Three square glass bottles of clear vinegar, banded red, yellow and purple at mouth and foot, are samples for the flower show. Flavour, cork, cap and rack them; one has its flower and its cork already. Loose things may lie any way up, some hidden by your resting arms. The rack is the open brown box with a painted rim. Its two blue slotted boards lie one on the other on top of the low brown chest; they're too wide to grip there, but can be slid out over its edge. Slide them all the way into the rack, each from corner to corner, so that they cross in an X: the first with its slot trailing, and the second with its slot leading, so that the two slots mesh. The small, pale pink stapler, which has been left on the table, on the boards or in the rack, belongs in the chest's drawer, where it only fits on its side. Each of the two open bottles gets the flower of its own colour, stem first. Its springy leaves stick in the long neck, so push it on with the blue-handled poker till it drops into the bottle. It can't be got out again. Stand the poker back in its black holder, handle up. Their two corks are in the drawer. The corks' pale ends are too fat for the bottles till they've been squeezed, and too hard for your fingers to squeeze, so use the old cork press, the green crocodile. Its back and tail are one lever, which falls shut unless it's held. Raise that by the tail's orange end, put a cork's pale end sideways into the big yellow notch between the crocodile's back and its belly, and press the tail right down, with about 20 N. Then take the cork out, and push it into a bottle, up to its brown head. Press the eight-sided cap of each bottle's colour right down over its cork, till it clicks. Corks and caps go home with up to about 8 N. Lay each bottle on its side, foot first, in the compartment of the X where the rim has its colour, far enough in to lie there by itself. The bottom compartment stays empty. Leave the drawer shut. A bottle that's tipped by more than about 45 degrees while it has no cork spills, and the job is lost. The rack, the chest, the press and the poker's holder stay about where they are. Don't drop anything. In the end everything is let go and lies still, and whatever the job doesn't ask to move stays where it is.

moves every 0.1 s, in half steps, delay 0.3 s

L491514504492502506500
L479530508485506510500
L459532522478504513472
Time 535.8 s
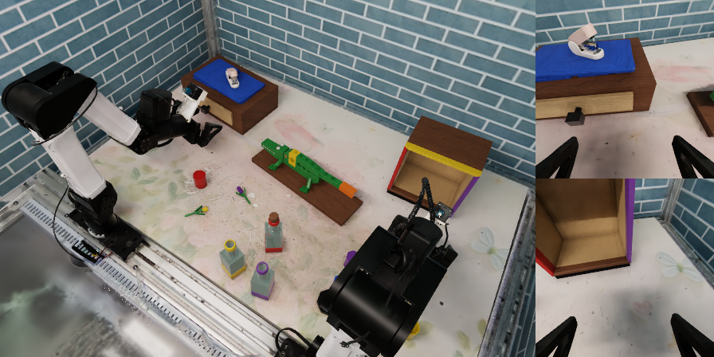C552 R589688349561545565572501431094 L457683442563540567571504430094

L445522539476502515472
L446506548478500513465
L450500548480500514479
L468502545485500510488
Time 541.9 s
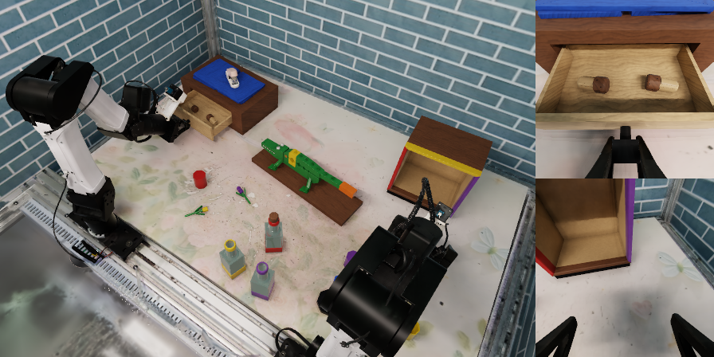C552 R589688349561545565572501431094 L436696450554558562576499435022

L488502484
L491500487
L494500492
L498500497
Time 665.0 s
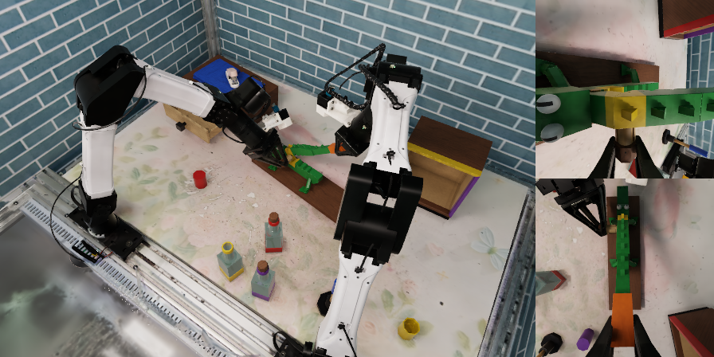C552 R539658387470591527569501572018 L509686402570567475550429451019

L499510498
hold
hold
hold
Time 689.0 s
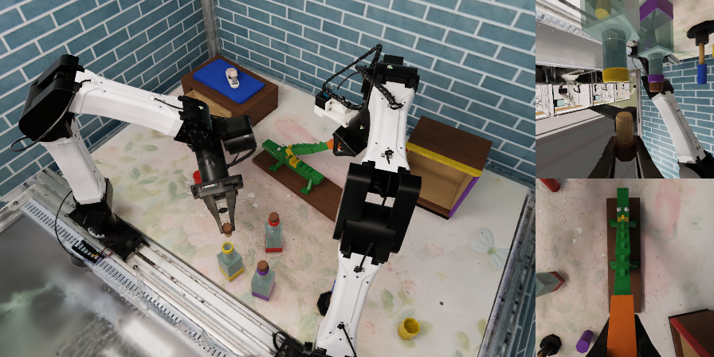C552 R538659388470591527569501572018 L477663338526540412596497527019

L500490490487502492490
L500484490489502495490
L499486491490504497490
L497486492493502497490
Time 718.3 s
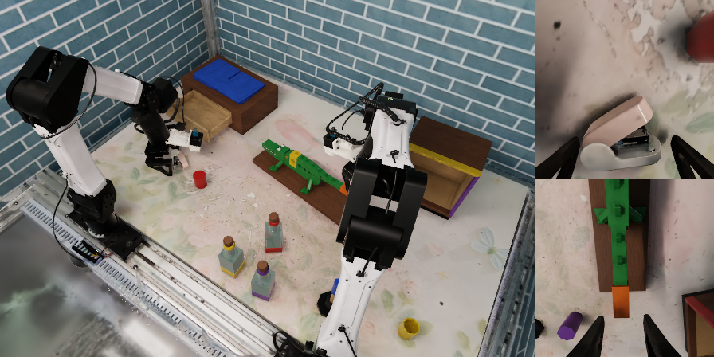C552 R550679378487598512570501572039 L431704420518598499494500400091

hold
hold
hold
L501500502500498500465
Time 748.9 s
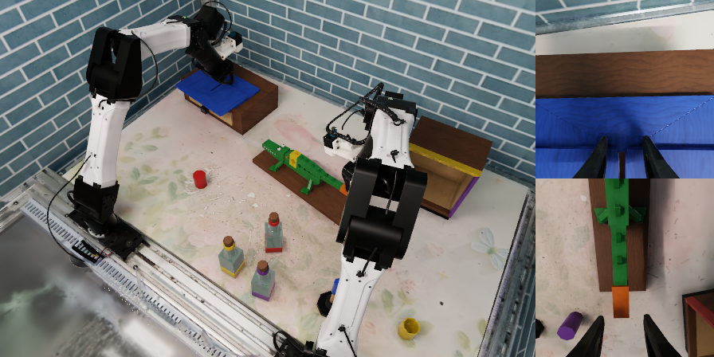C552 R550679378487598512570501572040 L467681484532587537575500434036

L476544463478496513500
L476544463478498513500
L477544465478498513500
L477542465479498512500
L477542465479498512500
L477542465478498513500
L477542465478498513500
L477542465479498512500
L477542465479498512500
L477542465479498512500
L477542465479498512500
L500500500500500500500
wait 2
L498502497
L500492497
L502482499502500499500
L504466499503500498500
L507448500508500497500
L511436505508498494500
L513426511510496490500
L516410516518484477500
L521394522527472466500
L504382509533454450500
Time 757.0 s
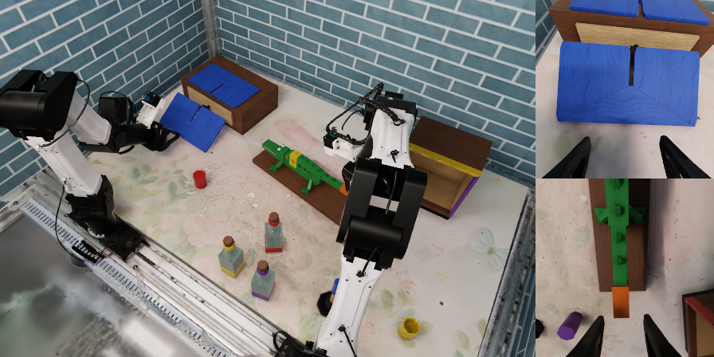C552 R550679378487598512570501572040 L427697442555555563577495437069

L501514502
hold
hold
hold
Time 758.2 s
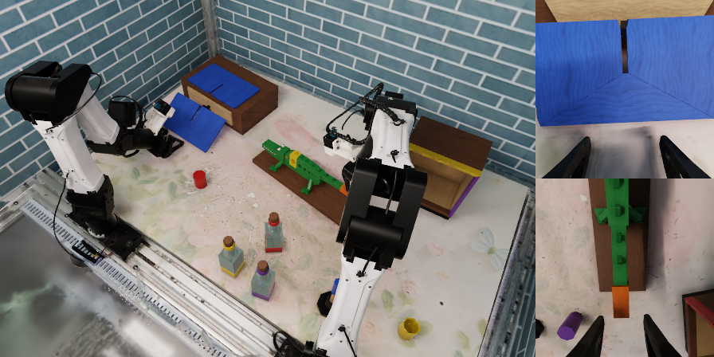C552 R550679378487598512570501572040 L428702443553558562576500435069

L501502504500496500500
L503504510502492499500
L505510511502492499500
L507516510499492498500
L510514510497494500500
L513506515
L514504520
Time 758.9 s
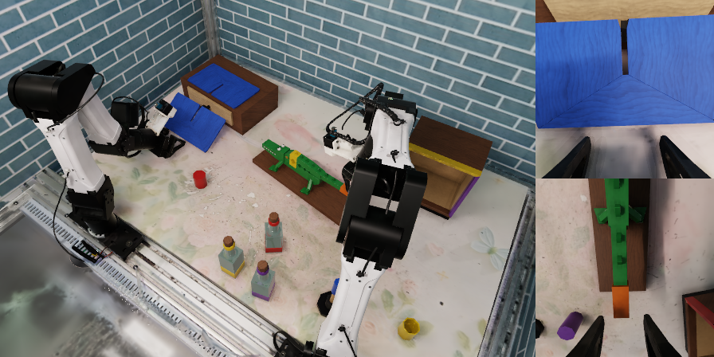C552 R550679378487598512570501572040 L429704443552559562577501436069

L513504522
L515504524497498500500
L517506524
L520506528496502498500
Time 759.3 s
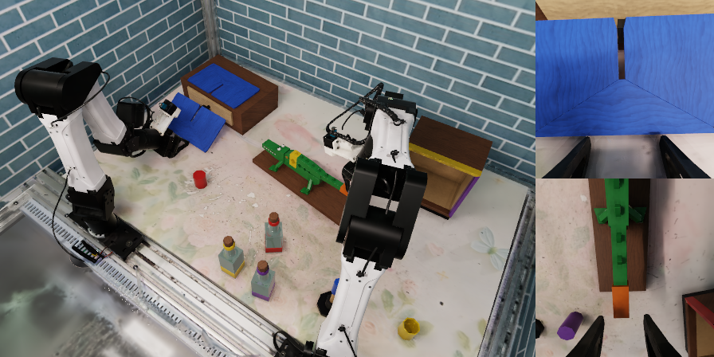C552 R550679378487598512570501572040 L432704445551559563577501436069

L520510525
L512514514493502500500
L506518498491500501500
L500522490490500503500
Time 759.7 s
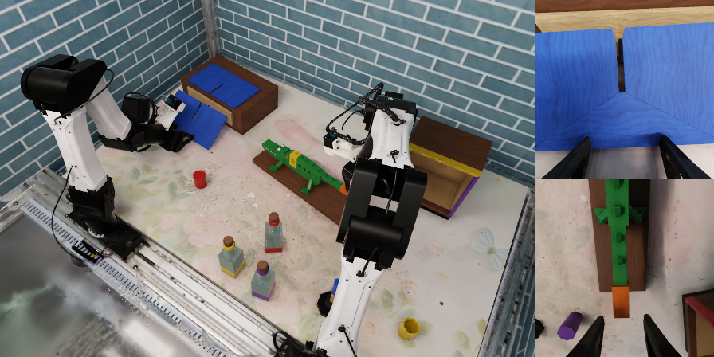C552 R550679378487598512570501572040 L435702451553556564576502436069

L497522490490500503500
L497522490490500503500
L497522490490500503500
L497522490490500503500
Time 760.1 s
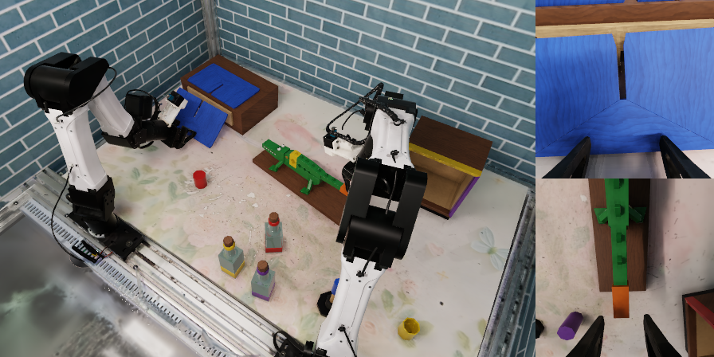C552 R550679378487598512570501572040 L436702452553555564576502435069

L497522490490500503500
L497522490491500501500
L497522490491498501500
L496520488491498501500
L496520488491500501500
L498520487490500503500
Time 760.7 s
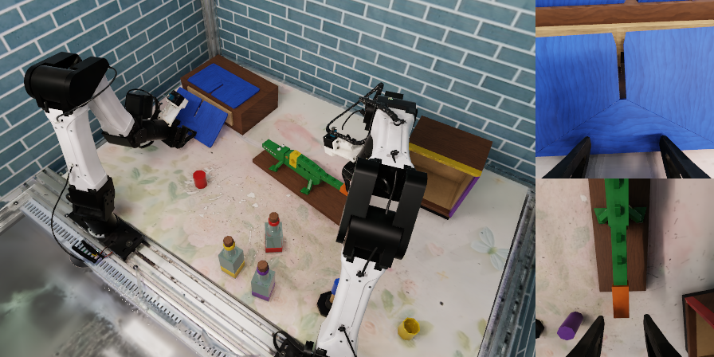C552 R550679378487598512570501572040 L436702453553556564576502435069

L500522490490500503500
L504522495490500503500
L507520500490500503500
L508520501490500503500
L510518503490500503500
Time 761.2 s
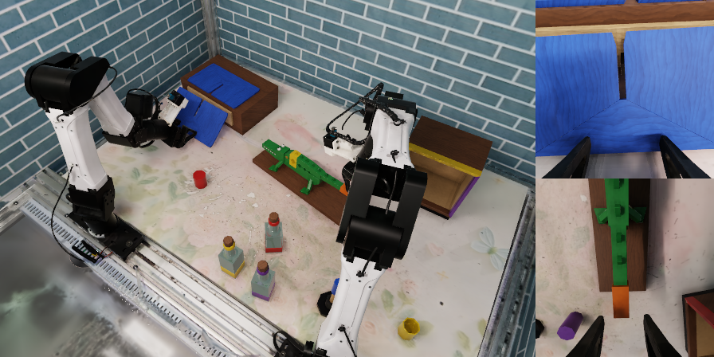C552 R550679378487598512570501572040 L437702453554555564576502435069

L510518503490500503500
L511518505490500503500
L511518505491498501500
L513518505492498503500
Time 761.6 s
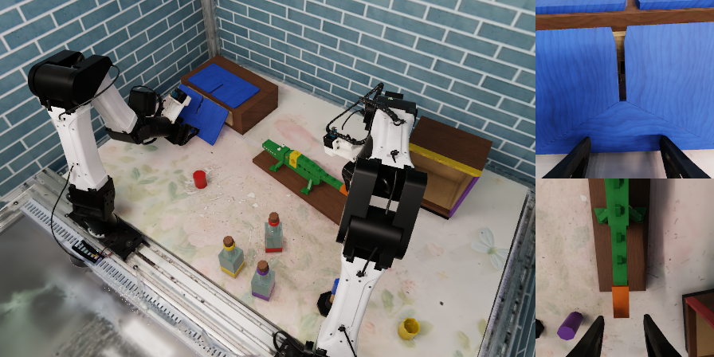C552 R550679378487598512570501572040 L439702456554556563575501434069

L513518505492498503500
L515516507492500503500
L516516508494500502500
L512516504494500502500
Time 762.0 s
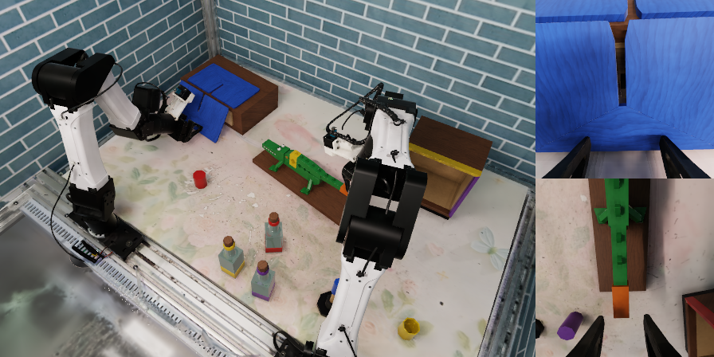C552 R550679378487598512570501572040 L441701458555556562575501434069

L509518499492500503500
L503508498
L501492504
L500492503
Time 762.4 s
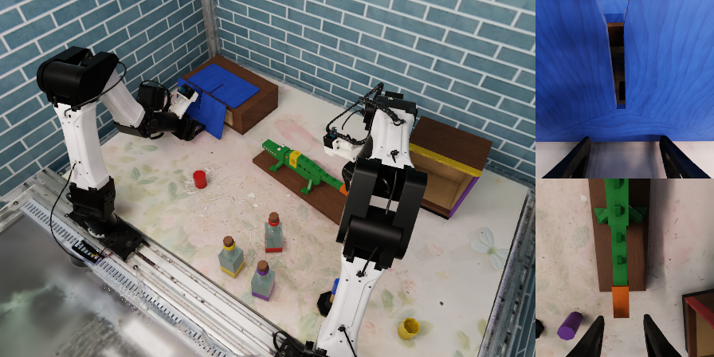C552 R550679378487598512570501572040 L443704459554559560575499434069

L500492503
L500492503
L500492503
L500492503
L500492503
L500492503
L500492503
L500492503
L505492507
L508492511
L508492511
L507492510
L504492509
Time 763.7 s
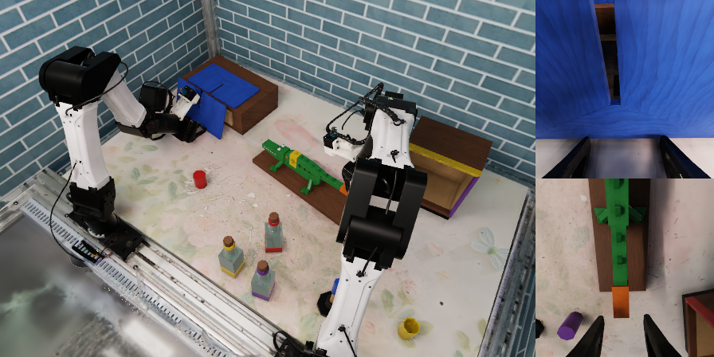C552 R550679378487598512570501572040 L443704459553560560575499434069

L504492509
L498492504
L490490497
L483490490
L478490483
L482490486
L490490493
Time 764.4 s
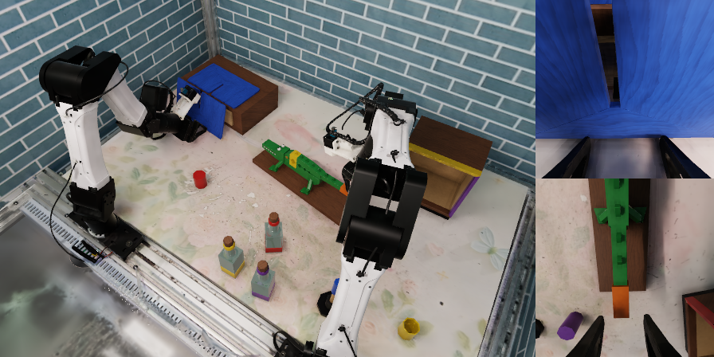C552 R550679378487598512570501572040 L443704459553560560575499434069

L496490498505502497500
L498490497506502498500
L498490497506502498500
L498490497506502498500
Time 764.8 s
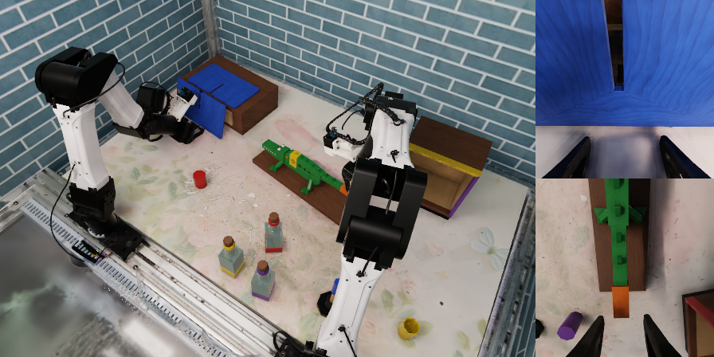C552 R550679378487598512570501572040 L441704457552561560576499435069

L498490501506502498500
L501490504505502497500
L501490504
L503490505
L502494503
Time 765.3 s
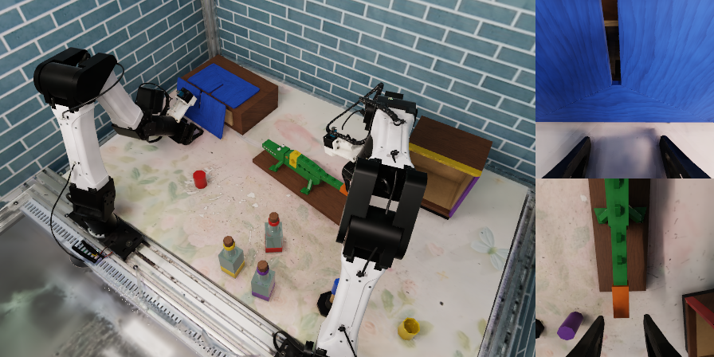C552 R550679378487598512570501572040 L441704457552561560576499435069

L502494503
L501496502
hold
hold
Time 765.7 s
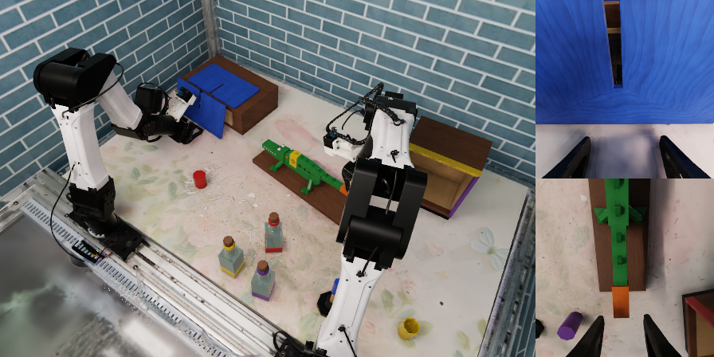C552 R550679378487598512570501572040 L441703457553559560575499434069

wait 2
L493498490
L487496478498502501500
L472496461495504503500
L465498451492504506500
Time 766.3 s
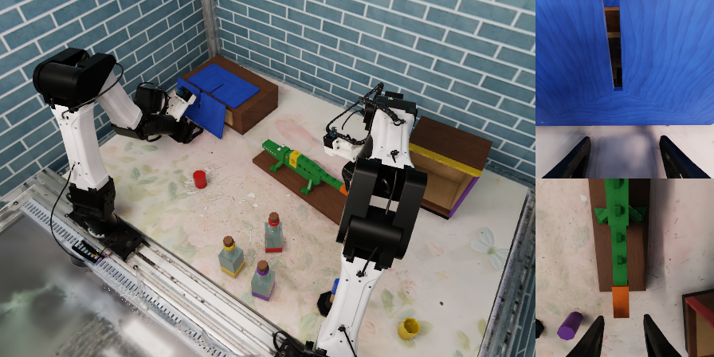C552 R550679378487598512570501572040 L441703457554559561575499434069

L466506446486508515500
L472516444481512521500
L481510445478518531500
L483502446475520537500
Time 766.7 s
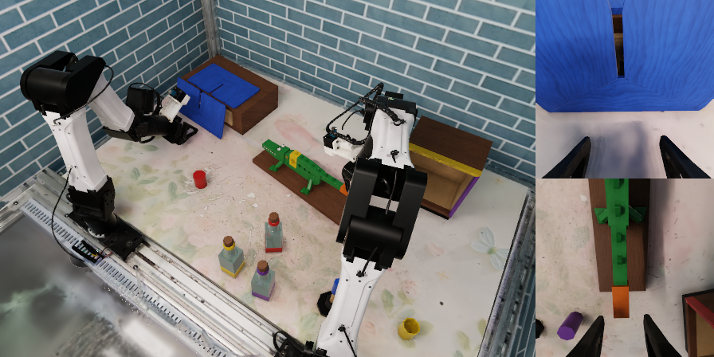C552 R550679378487598512570501572040 L437700453553558561575501434069

L489484457479522542495
L492468469482522547495
L498466470484526553492
L498468467480528558494
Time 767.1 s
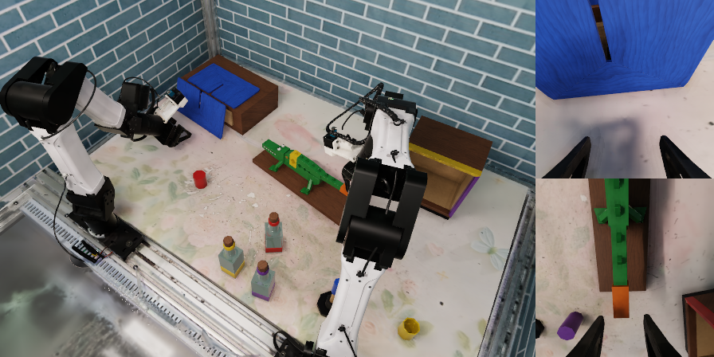C552 R550679378487598512570501572040 L434696447550566555569507428068

L500466468479530564490
L499460471479534567492
L503458473479538571487
L503466473476542576491
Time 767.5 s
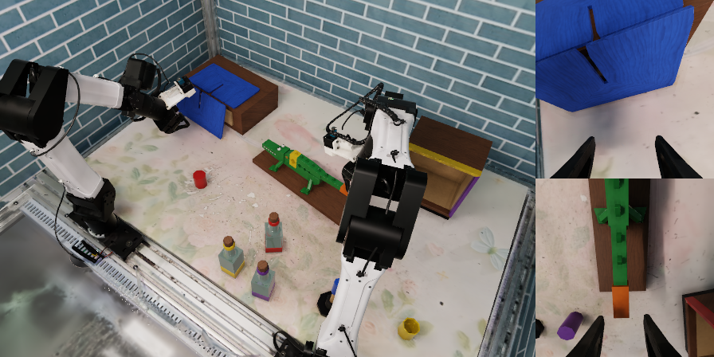C552 R550679378487598512570501572040 L437685447543576549556521420058

L506480474473548583487
L503484473471554587491
L503488476471560590487
L502488479469564591492
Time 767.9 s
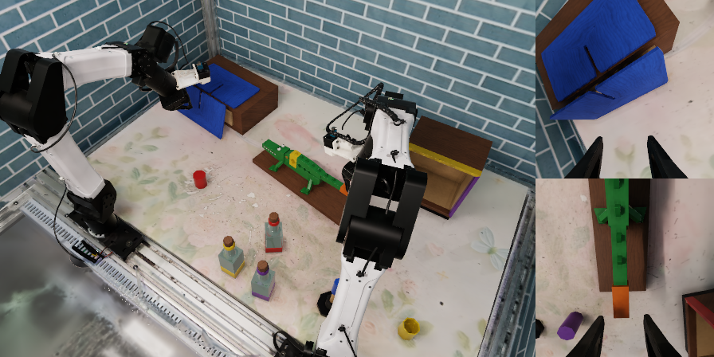C552 R550679378487598512570501572040 L444671450530585543531534411043

L506498484467570592492
L506506488466574593495
L507526495468574589500
L506538501470574585500
